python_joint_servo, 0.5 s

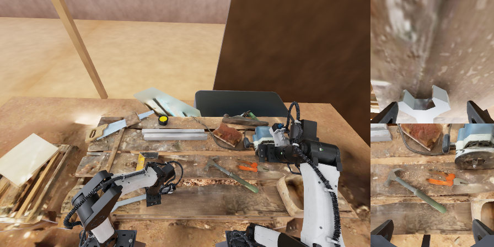R joints -14 77 97 -83 -7 -11, 275 -357 312, 48 0 -88, -2 -100 -1, 94. L joints -44 102 57 -57 -6 30, 184 160 14, -8 23 -97, -96 -27 1, 79. Camera -42 4 869, 65 -2 -76, 0 -100 3
right.servo_j([-0.239, 1.339, 1.702, -1.449, -0.114, -0.188])
right.gripper.move(0.094)
left.servo_j([-0.761, 1.785, 0.987, -0.994, -0.113, 0.523])
left.gripper.move(0.079)

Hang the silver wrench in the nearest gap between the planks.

left.servo_j([-0.758, 1.789, 0.984, -0.948, -0.115, 0.531])
left.gripper.move(0.009)
